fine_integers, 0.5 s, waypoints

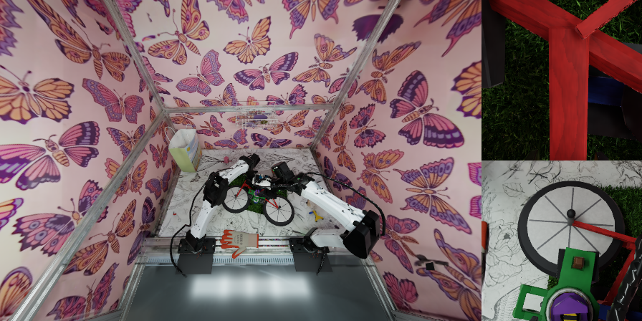R 222 -40 211, 11 69 -72, 99 -16 -1, 41. L 354 -36 61, -8 -32 -94, -96 28 -1, 36. Camera -116 49 883, 64 1 -77, 0 -100 -2
22171,-4044,21143,-19309,-16353,-7745,4140,35405,-3623,6092,17190,-22865,3036,3579

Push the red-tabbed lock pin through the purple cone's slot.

22258,-3708,21180,-19116,-16446,-7878,4178,35310,-3750,6135,17200,-22921,2988,3632
